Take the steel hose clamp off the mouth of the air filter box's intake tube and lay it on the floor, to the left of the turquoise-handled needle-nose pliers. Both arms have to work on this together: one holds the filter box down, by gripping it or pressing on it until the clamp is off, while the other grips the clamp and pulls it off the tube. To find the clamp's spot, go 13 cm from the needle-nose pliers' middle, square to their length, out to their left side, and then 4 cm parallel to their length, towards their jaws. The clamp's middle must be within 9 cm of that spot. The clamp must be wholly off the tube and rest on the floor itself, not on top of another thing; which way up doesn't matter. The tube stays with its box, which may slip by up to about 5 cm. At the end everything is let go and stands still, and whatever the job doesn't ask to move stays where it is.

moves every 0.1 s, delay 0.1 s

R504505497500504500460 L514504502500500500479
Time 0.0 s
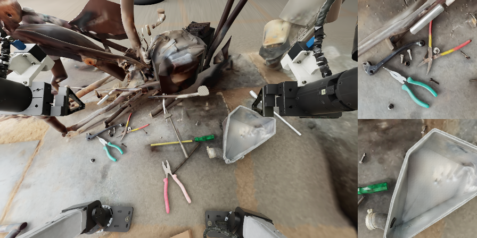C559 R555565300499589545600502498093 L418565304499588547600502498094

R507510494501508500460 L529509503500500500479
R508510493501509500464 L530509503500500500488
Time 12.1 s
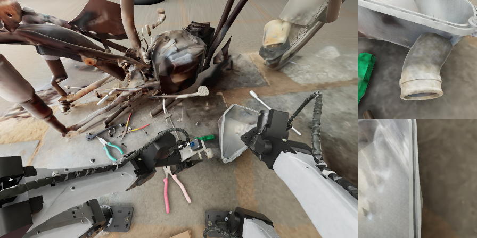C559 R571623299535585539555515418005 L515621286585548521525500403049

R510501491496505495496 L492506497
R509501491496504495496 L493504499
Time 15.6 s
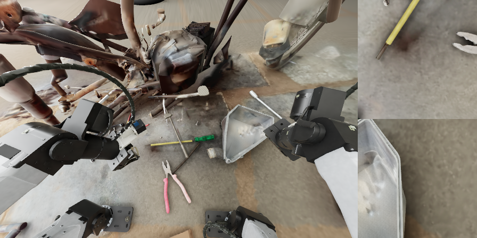C559 R579600293541585531551507414034 L453608284529594519565495425049

R499492502503499501500 L456501490487495516500
R499491503503499500500 L458500491488495515500
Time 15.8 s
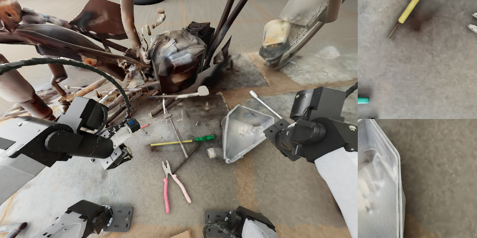C559 R579600292541586531551507415034 L447608284522596516569496427049

R499492503503499500500 L457501491487495515500
R499494503 L455501491486495515500
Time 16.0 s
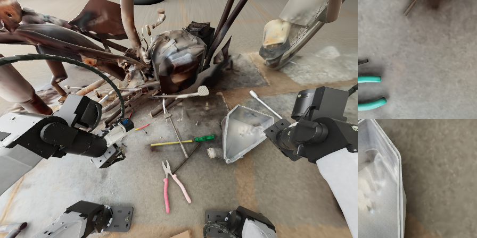C559 R579599293541585532552508415034 L440608284515598512572498431049

R500497502 L459501491487495514500
L458502491489497512500
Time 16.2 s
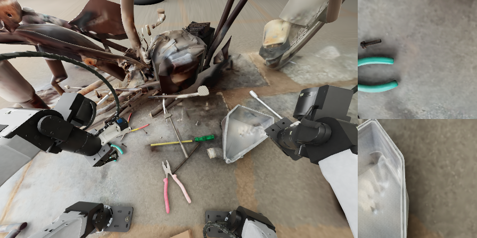C559 R579598293541585534552509415034 L433609284507599508575500434049

L457503491491498509500
L454503492491499508500
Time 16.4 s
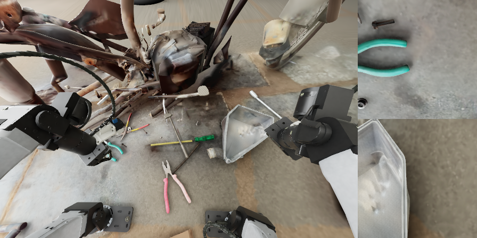C559 R579598293540585534552509415034 L427609283502600505577502437049

L455505493492501505500
L457507495494503503500
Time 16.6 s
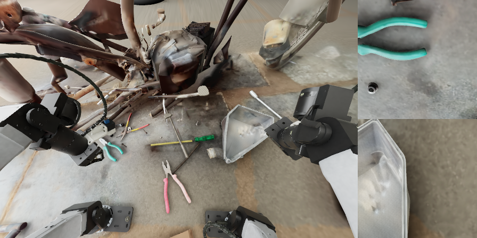C559 R579598293540585534552509415034 L419610283498600502580503439049

L457507497496504501500
L470505499497506500500
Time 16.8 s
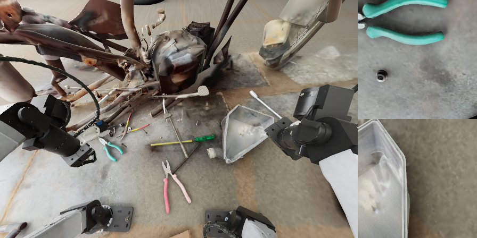C559 R579598293540585534552509415034 L411612282496600500581503441049

L471509500497506500500
L469511500498506499500
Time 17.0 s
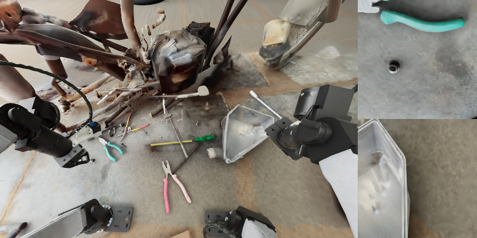C559 R579598293540585534552509415034 L406613281496600500580503440049

L462515499498504499500
L472512499497504499500
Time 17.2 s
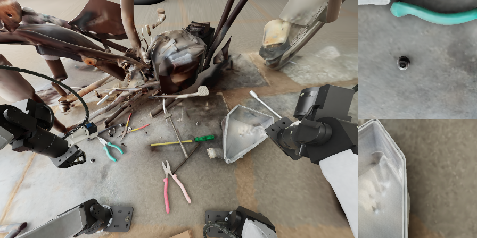C559 R579598293540585534552509415034 L400615281496600500580504440049

L475516500497505499500
L473521500498505499500
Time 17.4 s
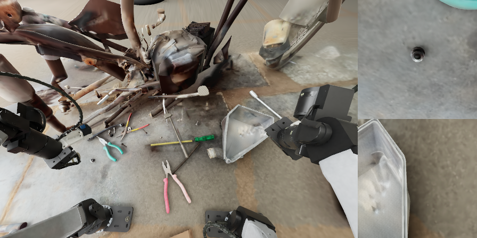C559 R579598293540585534552509415034 L395617281495600500580504440049

L469525498498503498500
L476522497497503498500
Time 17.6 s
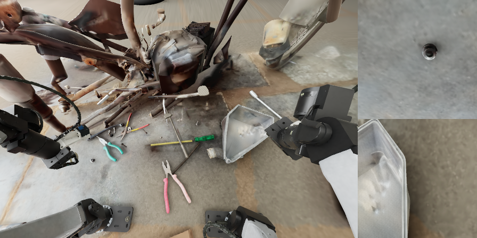C559 R579598293540585534552509415034 L390620282495600500579504439049

L485523497497504498500
L491522497497504498500
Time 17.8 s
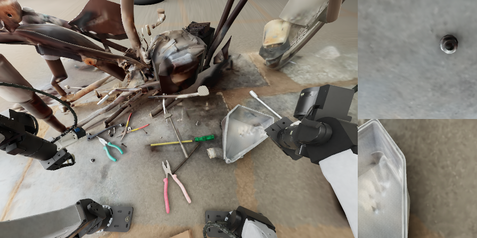C559 R579598293540585534552509415034 L385623282495600500579504439049

L493523495497502497500
L494521495497501497500
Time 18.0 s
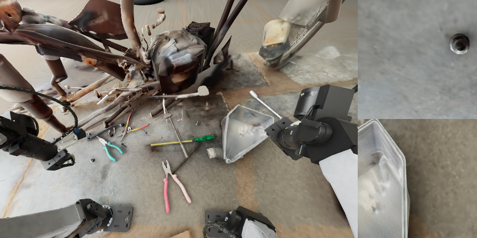C559 R579598293540585534552509415034 L383626282494600501578505438049

L496518496497501497500
L500516496497501497500
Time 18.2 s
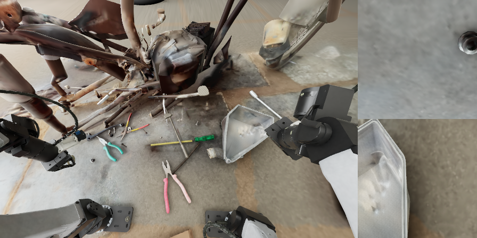C559 R579598293540585534552509415034 L382628282494600501578505437049

L503515495497501496500
L505515494496501496500
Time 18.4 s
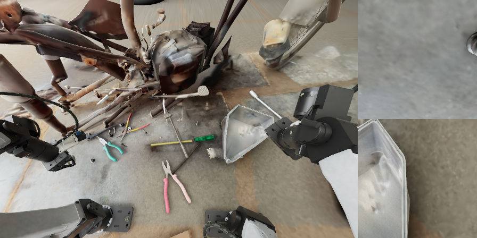C559 R579598293540585534552509415034 L381630282493600501577506437049

L505514494496500496500
L506514495496500496500
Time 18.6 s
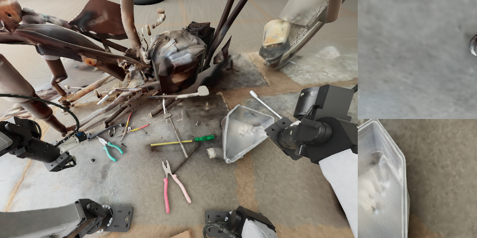C559 R579598293540585534552509415034 L381631282493600501577506437049

L506513494496500496500
L506511494496500496500
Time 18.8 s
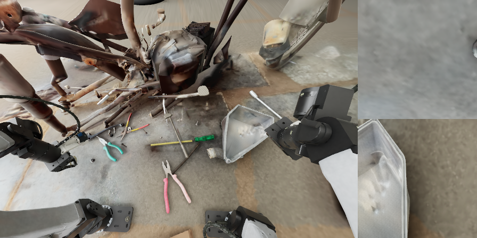C559 R579598293540585534552509415034 L380632282493600501577506437049

L506509494496500496500
L506507494496500496500
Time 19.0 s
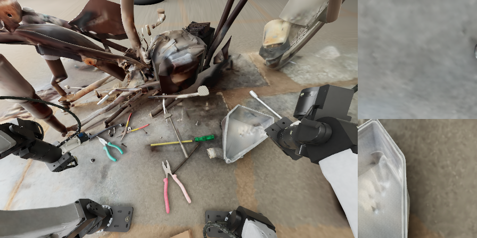C559 R579598293540585534552509415034 L380633282493600502577507437049

L507507493495500495500
L507507492495500495500
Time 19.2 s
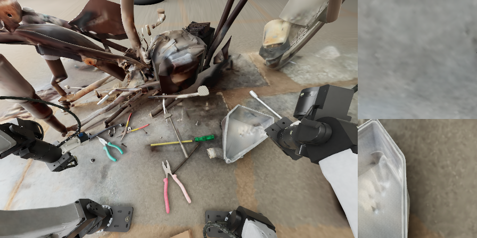C559 R579598293540585534552509415034 L380633282493600502577507437049

L507507492495500495500
L507505493496500496500
